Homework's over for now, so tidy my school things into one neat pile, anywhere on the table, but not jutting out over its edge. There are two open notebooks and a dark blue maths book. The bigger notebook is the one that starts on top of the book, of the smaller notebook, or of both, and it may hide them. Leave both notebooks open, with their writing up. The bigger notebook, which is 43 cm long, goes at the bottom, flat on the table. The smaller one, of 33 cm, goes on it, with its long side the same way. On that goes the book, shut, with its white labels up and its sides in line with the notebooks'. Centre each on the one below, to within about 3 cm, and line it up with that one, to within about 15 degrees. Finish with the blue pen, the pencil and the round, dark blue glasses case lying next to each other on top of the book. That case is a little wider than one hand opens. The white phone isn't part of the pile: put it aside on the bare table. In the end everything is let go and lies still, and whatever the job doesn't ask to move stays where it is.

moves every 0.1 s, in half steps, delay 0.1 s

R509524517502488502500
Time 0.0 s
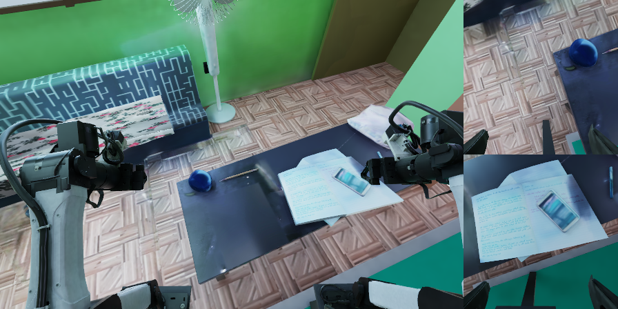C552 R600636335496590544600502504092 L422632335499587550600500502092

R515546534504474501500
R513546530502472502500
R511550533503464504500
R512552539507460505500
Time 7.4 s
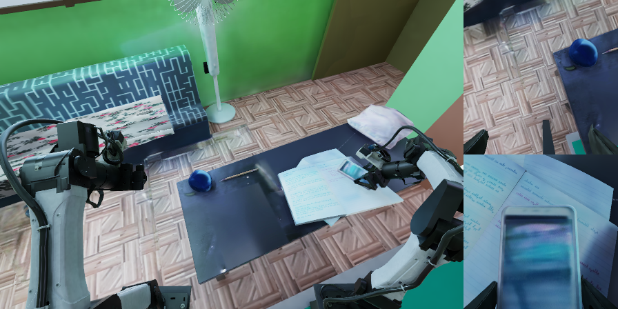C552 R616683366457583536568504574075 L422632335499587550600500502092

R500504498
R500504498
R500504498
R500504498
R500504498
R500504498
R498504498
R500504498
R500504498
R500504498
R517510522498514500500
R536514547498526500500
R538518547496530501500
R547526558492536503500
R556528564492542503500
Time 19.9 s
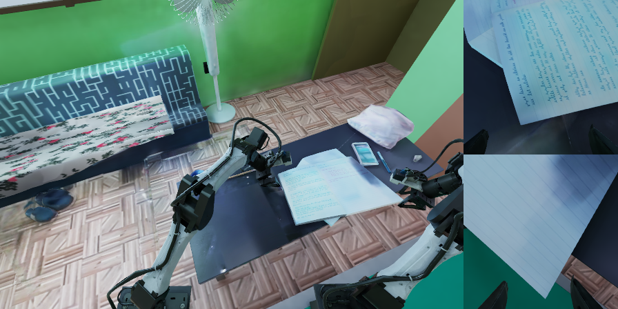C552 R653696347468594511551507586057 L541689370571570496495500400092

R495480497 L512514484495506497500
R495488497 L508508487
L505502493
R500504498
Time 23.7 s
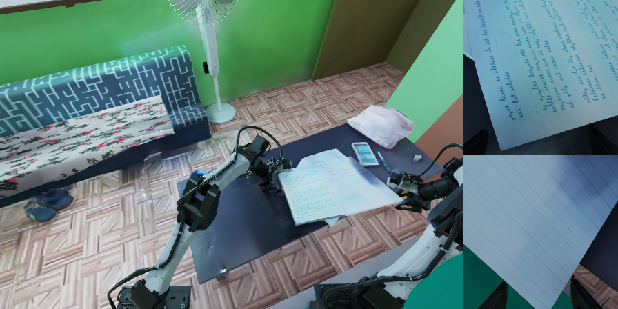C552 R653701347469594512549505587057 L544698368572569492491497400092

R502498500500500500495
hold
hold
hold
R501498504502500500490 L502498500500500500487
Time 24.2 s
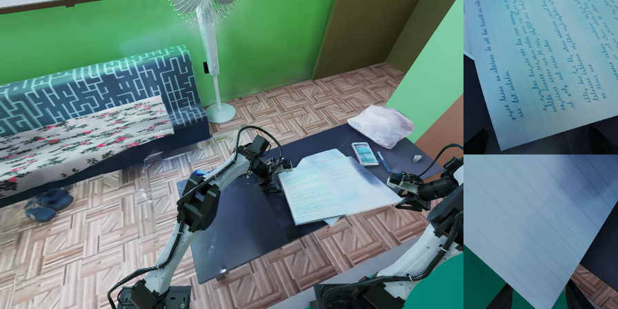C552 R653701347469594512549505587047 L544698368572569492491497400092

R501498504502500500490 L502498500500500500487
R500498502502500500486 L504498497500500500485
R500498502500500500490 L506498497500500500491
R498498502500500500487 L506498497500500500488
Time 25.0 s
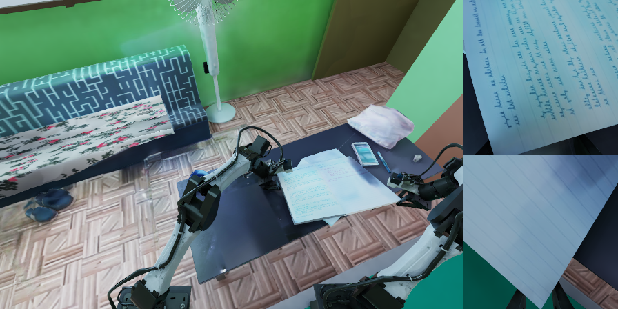C552 R654701347470595512549504587023 L544699368571570493492498400063

R464494516506498513500 L535480466494510489500
R457492521509496517500 L544472459494514487500
R447492524509496521500 L551468450493516483500
R447484526509496521500 L551460450493516483500
R449478526511496521500 L551452450493518483500
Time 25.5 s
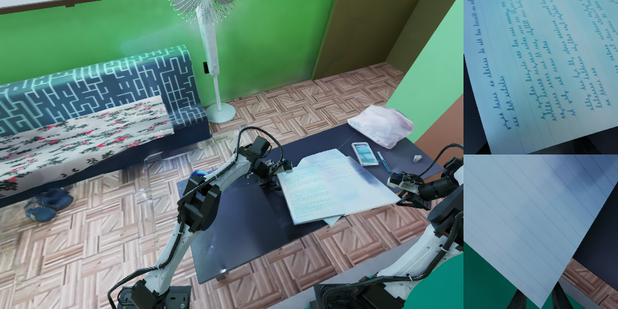C552 R654701347470595513549504587022 L544699368571570493492498400062

R449472526511496521500 L551442452493518481500
R452466528511496519500 L556432455497518480500
R456458527511496517500 L557418463501516478500
R456454529513496516500 L559410465502516475500
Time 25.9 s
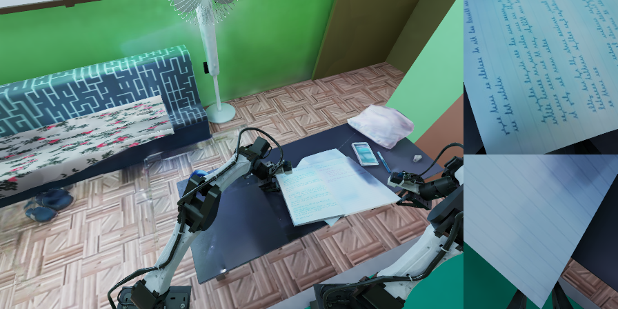C552 R653700347469594513549505587022 L543700366569571490492495401062

R456446529513496516500 L559402465500516476500
R456440529512496514500 L558390467502516475500
R458444531514496514500 L560394469504516475500
R456454529512496514500 L558410467502516475500
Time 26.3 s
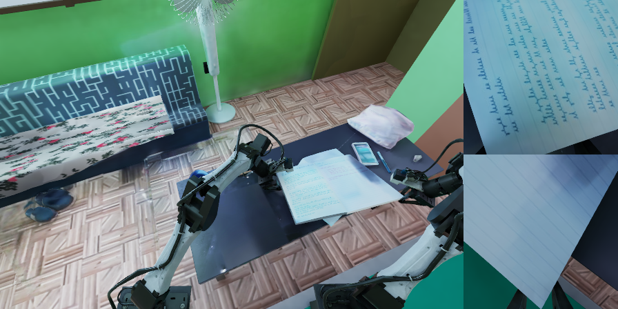C552 R653696347468594512549505587022 L543695366569572490492494401062

R456462527512496514500 L557424465502516475500
R456466527512496514500 L557430465502516475500
R455470525512496514500 L557434465500516476500
R455470525512496514500 L557434465500516476500
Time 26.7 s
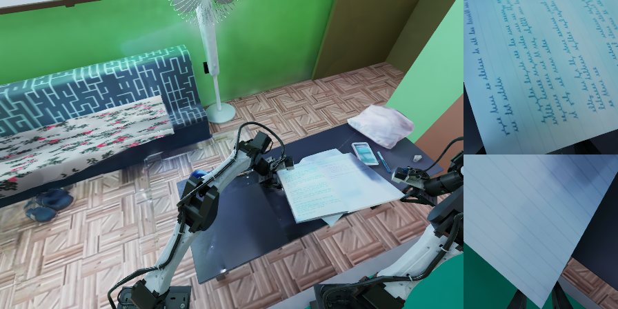C552 R653694347468594512549505587022 L543693366569571490492494401062

R455470525512496514500 L557434465502516475500
R453470525512496514500 L557434465502516475500
R453470525512496514500 L557436465500516476500
R455470525512496514500 L557436465500516476500
R449470524512496514500 L551436464500516476500
R445470523512496514500 L547434462502516475500
R430470517512496514500 L532436457500516476500
R413468511511496517500 L513434452501514478500
R390462507511496517500 L488414449502514475500
R373460505512494514500 L473390456508512471500
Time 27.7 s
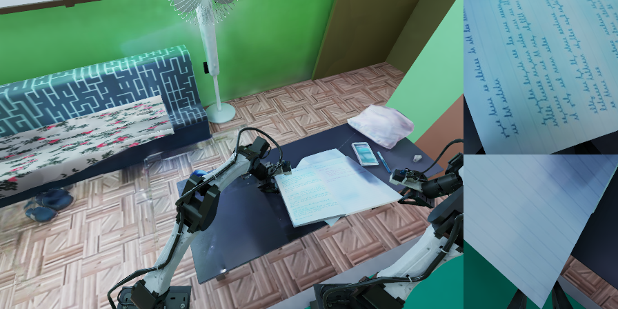C552 R650695346468594512549506587022 L540700363567573488492491401062

R375462505513496516500 L474380462509512468500
R373464501511496517500 L472384462509512468500
R370470498509496519500 L469394458508512471500
R376472497509496519500 L474402460506512471500
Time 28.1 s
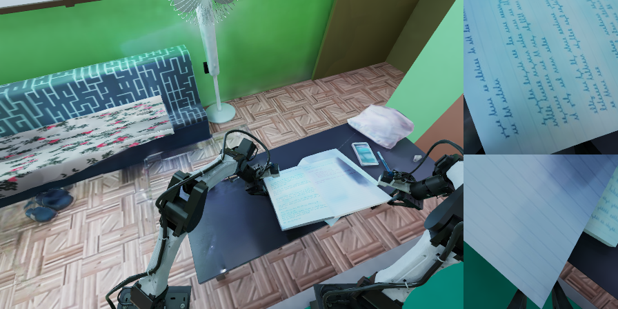C552 R638693344469594513548504588022 L528697360568573489493492401062

R374472495509496519500 L474404462507512469500
R372472493509496519500 L470406462507512469500
R375472493509496521500 L474408463507512469500
R375472493509496521500 L473408466509512468500
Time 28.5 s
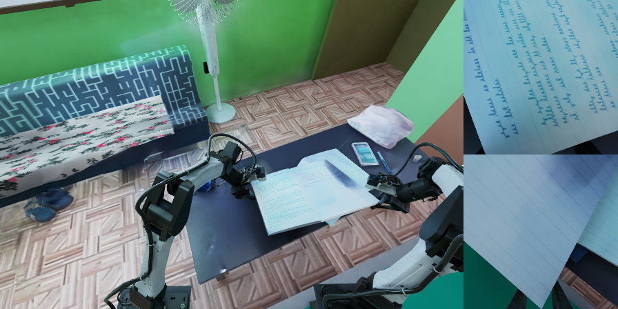C552 R625693341469594512546504588022 L515696356568573490494492401062

R373474489509496521500 L470410464509512468500
R377476490509496521500 L475412467507510469500
R375474489509496521500 L471414468508510472500
R370476485508496523500 L468416464509510476500
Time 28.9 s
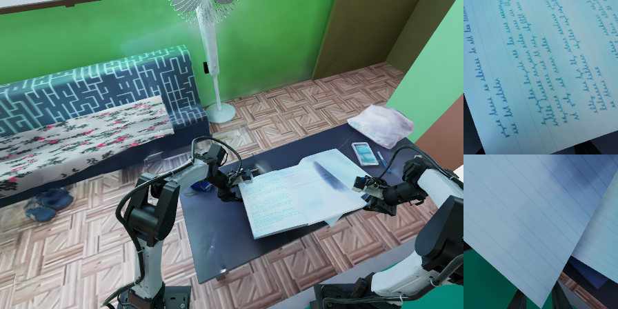C552 R613692338469594512545503589021 L503694352568573491495492400062

R376476485506496523500 L474420465509510478500
R376476483506498523500 L473422470511510480500
R371478479506496523500 L469428468511508482500
R376478481504496524500 L475432471509508482500
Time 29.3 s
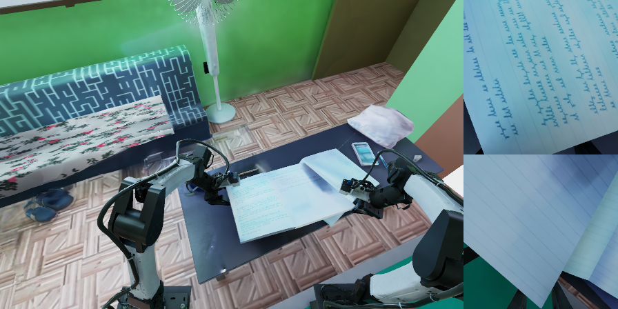C552 R601691336470595512544503590021 L491692348566575491496492400062

R375478479504496526500 L473434472511508482500
R371480475504496526500 L469436472511508482500
R375480475502496526500 L476436473511506480500
R375476475502496526500 L474436478513506482500
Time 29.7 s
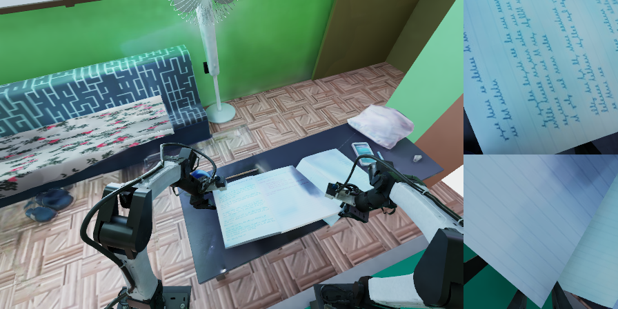C552 R589691332471595511543503590021 L478692344561579492498491400062

R372478473500496528500 L472438476511506482500
R376478470500496528500 L478440477511506480500
R376478470500496528500 L476444477513506480500
R372476469500494528500 L474446476511504482500
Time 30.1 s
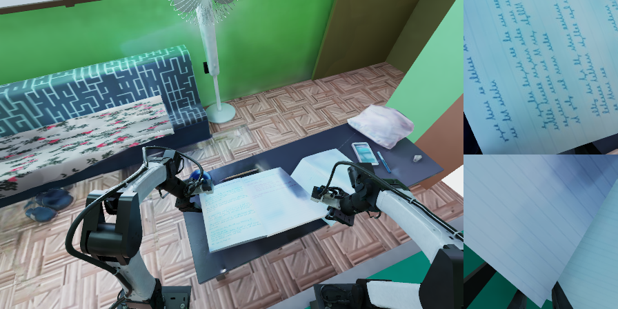C552 R578690330471595511542502591021 L467691341557582493499492400062

R378476470498494529500 L479448479511504482500
R378474468498494529500 L479450479513504482500
R374474467498496527500 L474452478513502482500
R379472466498496529500 L479452479511502482500
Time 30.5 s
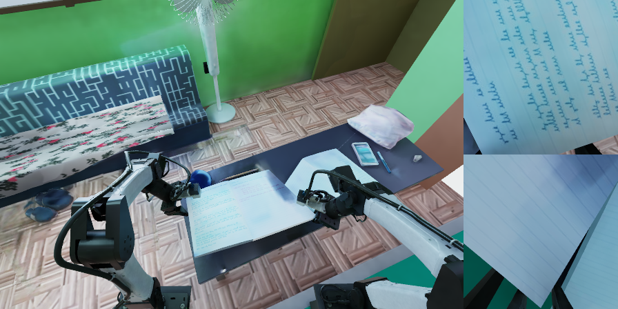C552 R565690327473596510541502591021 L453690337552585494500493400062

R380472468498496529500 L479452481511502482500
R377472466496496527500 L477456481511502482500
R382470470496494527500 L481458483513502482500
R380472470496494527500 L479462483513500482500
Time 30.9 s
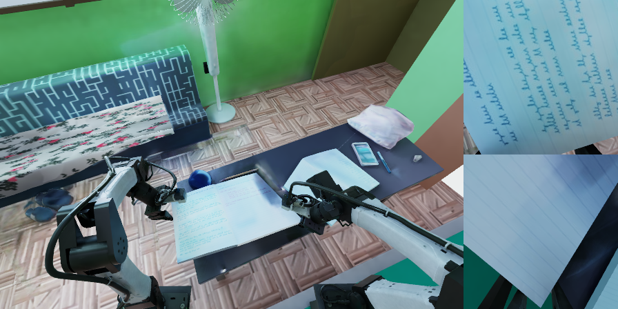C552 R552690323473596510540502592021 L440690332547588494500493400062

R377472474498496525500 L473464482513500482500
R384468479500496526500 L479468483511498482500
R397486489500496526500 L497492490513500480500
R409502500502498526500 L507516495511500478500
